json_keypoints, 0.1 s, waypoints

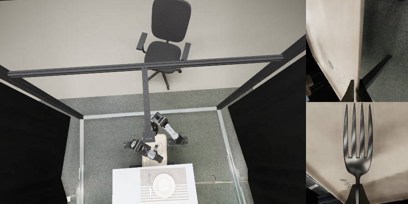R 124 -51 -68, 1 -8 -100, 47 88 -7, 6. L -99 3 -109, 70 -1 -71, -71 1 -70, 8. Camera 144 -39 1758, -32 2 -95, 7 100 0
{"right": {"points": [122.2, -41.5, 51.7, 117.4, -63.0, -67.0, 129.9, -39.9, -68.8]}, "left": {"points": [-182.8, 4.1, -23.6, -108.9, 3.4, -119.3, -88.7, 3.2, -99.4]}}

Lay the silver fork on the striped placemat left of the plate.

{"right": {"points": [122.9, -28.9, 128.5, 116.6, -41.8, 8.9, 131.3, -28.2, 8.4]}, "left": {"points": [-182.2, 3.9, -23.0, -105.8, 3.9, -116.1, -90.6, 3.4, -101.2]}}
